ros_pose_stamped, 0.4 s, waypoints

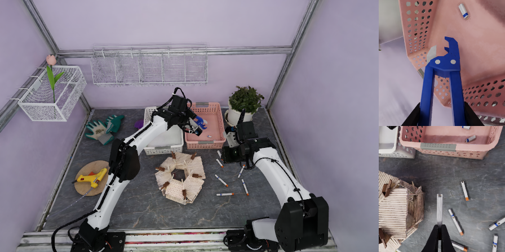R 292 -206 148, 35 39 -85, 21 -92 -34, 6. L 543 -78 128, 57 -48 -67, -32 62 -72, 48. Camera -136 -53 874, 64 -1 -77, -2 -100 0
right_pose: {position: {x: 0.2917, y: -0.2059, z: 0.1475}, orientation: {x: -0.960, y: -0.070, z: -0.194, w: 0.189}}
right_gripper: {position: 0.0060}
left_pose: {position: {x: 0.5435, y: -0.0782, z: 0.1276}, orientation: {x: -0.269, y: 0.872, z: -0.344, w: 0.220}}
left_gripper: {position: 0.0477}

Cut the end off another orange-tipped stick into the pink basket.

right_pose: {position: {x: 0.2638, y: -0.2264, z: 0.1142}, orientation: {x: -0.951, y: -0.137, z: -0.242, w: 0.137}}
right_gripper: {position: 0.0000}
left_pose: {position: {x: 0.5477, y: -0.0768, z: 0.1290}, orientation: {x: -0.272, y: 0.869, z: -0.343, w: 0.231}}
left_gripper: {position: 0.0465}
